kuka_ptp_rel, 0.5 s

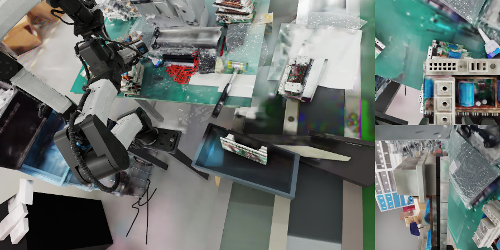R joints 33 42 19 1 8 92, 262 -15 168, 84 38 -38, -34 -17 -92, 7. L joints -25 94 94 -87 -4 -48, 274 40 205, 7 4 -100, 40 -92 -1, 27. Camera -169 -576 668, 31 39 -87, 26 -91 -32

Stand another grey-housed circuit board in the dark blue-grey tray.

R: PTP_REL {A1 -0.36, A2 0.43, A3 -0.01, A4 0.18, A5 -0.78, A6 -0.09}
R: GRIP(0.0)
L: PTP_REL {A1 0.21, A2 0.83, A3 2.99, A4 -2.36, A5 0.03, A6 0.60}
L: GRIP(51.7)
